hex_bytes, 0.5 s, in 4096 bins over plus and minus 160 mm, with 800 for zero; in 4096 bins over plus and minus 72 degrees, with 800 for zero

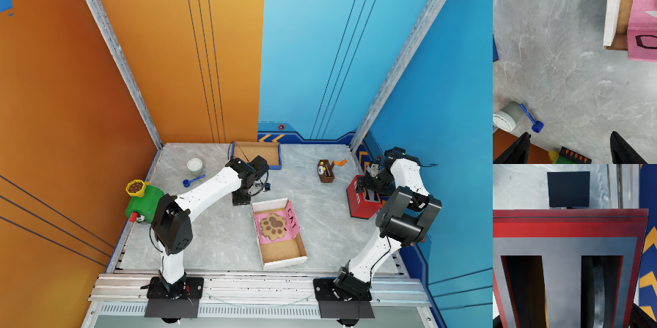R 531 766 470, 2 99 12, 98 0 -18, 92. L -37 720 439, -16 93 32, 12 34 -93, 71. Camera 882, 0 77 64, 100 0 0

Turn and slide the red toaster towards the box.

7FB7FF80880080080000035D44EAAA7098EF71A4CD
